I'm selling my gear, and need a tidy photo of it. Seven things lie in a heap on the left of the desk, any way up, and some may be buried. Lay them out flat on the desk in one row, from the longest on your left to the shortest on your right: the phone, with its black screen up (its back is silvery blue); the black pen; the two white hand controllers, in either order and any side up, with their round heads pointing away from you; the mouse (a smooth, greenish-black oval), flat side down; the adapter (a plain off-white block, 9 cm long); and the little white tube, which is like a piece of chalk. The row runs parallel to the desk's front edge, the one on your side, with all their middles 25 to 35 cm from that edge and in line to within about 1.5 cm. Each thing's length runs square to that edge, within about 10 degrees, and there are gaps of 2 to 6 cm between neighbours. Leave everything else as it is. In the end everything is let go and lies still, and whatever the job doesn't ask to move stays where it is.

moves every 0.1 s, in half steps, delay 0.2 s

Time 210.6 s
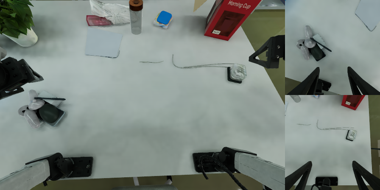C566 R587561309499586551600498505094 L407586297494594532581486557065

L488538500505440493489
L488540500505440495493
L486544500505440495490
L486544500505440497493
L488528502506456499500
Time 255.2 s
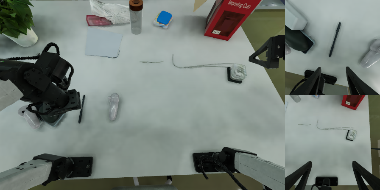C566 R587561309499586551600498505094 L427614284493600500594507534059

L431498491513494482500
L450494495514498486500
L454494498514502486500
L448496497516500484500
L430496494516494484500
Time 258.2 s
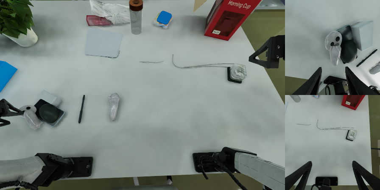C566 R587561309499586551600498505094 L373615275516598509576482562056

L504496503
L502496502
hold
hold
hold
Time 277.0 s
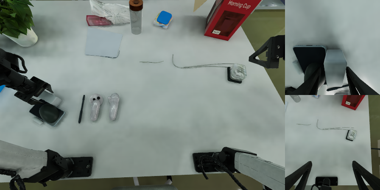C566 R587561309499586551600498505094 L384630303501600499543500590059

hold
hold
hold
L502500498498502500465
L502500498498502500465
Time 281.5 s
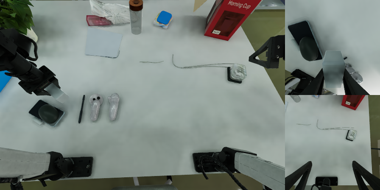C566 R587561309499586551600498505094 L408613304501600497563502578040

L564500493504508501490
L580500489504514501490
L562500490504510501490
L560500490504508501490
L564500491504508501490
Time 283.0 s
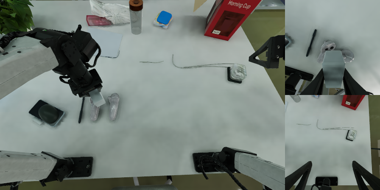C566 R587561309499586551600498505094 L450611302500600499585501553040

L559506496496508499490
L563504497496508499490
L581504497496514501490
L564508493496510501490
L560510490494510501490
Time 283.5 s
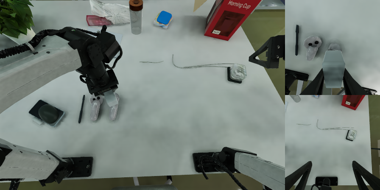C566 R587561309499586551600498505094 L465611303500600500591500542040

L560508492494510503490
L575506494494514501490
L562508492494512501490
L556510489494510503490
L558508490492510503490
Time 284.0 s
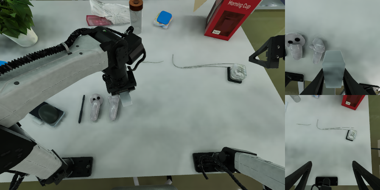C566 R587561309499586551600498505094 L483611303501600501596499529040

L576508490492514503490
L560510488494512503490
L556516486491514505490
L555520485491514505490
L572524490491520505490
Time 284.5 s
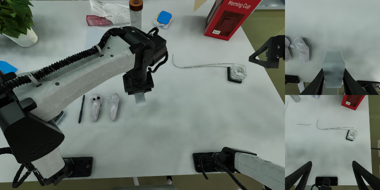C566 R587561309499586551600498505094 L497611302501600501598499519040

L554524487491516505490
L542544486491514505490
L528556484491512505490
L532564490491510505490
L537564493494512501490
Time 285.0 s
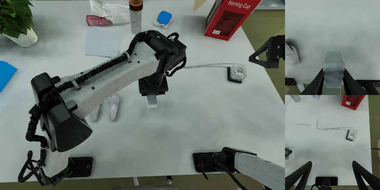C566 R587561309499586551600498505094 L509614302500600500599500510040

L533546498496508499490
L524538501499506496490
L519534507499504494490
L515538506
L512544502
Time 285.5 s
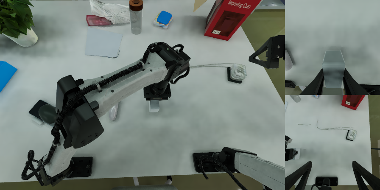C566 R587561309499586551600498505094 L512621300497600497600503506040

L506550499
L505552497
L505550497
L505552495
L505548495
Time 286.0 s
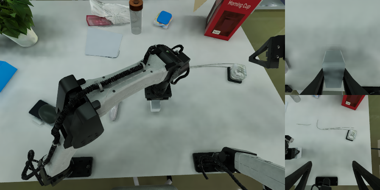C566 R587561309499586551600498505094 L514624301499600499600501506040

L505542495
L503536494
L503534492
L501532492
L501532492494502501490
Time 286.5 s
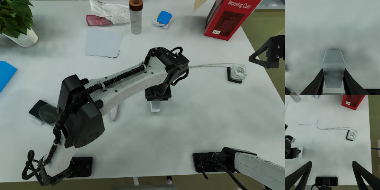C566 R587561309499586551600498505094 L514626302499600499600501506040

L501528492
L503520494
L503508496
hold
hold
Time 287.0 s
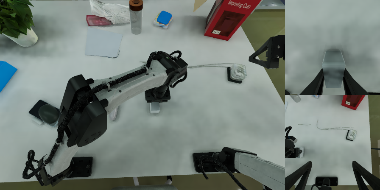C566 R587561309499586551600498505094 L514630301498600497600502505040

hold
L502498498500500498524
L502498498500500498524
L500498500500500500518
L498494502
L497494504
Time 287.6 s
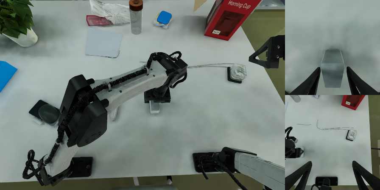C566 R587561309499586551600498505094 L515631300499600496600502505062

L497494504
L497474504
L497452504
L497432504
L494426499
L473420490497492504500
L454416486497486506500
L424434480495480507500
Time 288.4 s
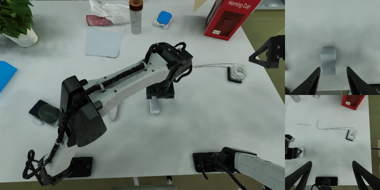C566 R587561309499586551600498505094 L517619303503600500600497505062

L406430481500474502500
L391434483502470498500
L419448499506474497500
L434468509509476493506
L432488507509478493506
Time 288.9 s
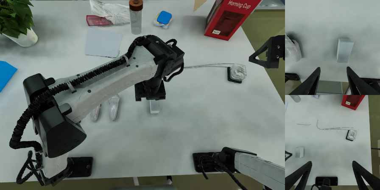C566 R587561309499586551600498505094 L502612296498600496599503513062

L413494500507476495500
L432482509511478491500
L438476512514478490500
L434482509514480490500
L415490502511478493500
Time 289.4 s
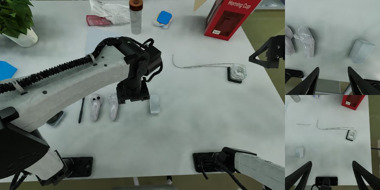C566 R587561309499586551600498505094 L489613294498600495598503521068

L432488507511480493500
L436486507511482491506
L433490505511482491506
L413494500509480493500
L431488503509484493500
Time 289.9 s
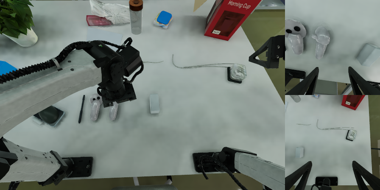C566 R587561309499586551600498505094 L474613292501600498595500532073

L435488501511488493500
L432492499511488493500
L412498494509484495500
L432492499509488495500
L436494499509490495506
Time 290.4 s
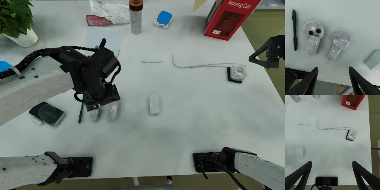C566 R587561309499586551600498505094 L459614290502600500591498542073

L430496496509490495506
L412500492507486495500
L432496495507488495500
L436494495509492495500
L432498493507492495500
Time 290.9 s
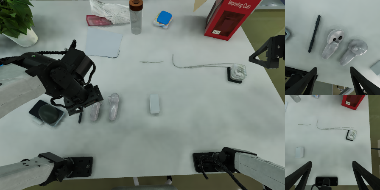C566 R587561309499586551600498505094 L445614289503600501586497550079

L415500488507488495500
L434498493506490497500
L439498492508494497506
L433500491507492495506
L415502486507488495500
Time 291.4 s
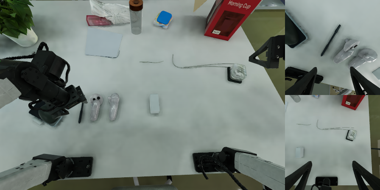C566 R587561309499586551600498505094 L431615287505600503582494557081

L435498491506492497500
L439500490508496497500
L433500489508496497500
L417502487508490497500
L437500491508494497500
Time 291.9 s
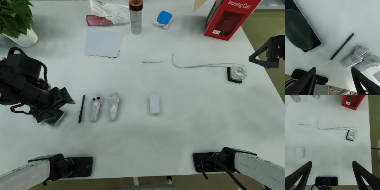C566 R587561309499586551600498505094 L416616284507600504576492565084

L442500494506496497505
L444502494506496497505
L438504494505492497500
L444502498506494499500
L453500506506498499500
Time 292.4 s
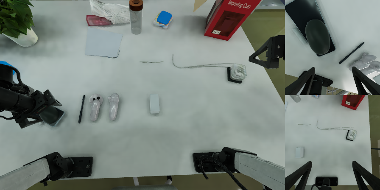C566 R587561309499586551600498505094 L404616281508600505571490570088

L458496508508498499500
L462492513508498501500
L464490513510496501500
L468490514510496501500
L468492512508496501500
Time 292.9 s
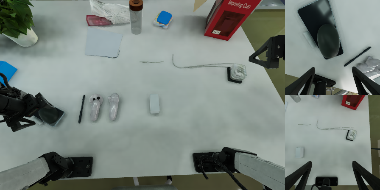C566 R587561309499586551600498505094 L397618279510599505569490572088

L468492512508496501500
L468490514508496501500
L474490513508496503500
L480490513508498503500
L484490514508498503500
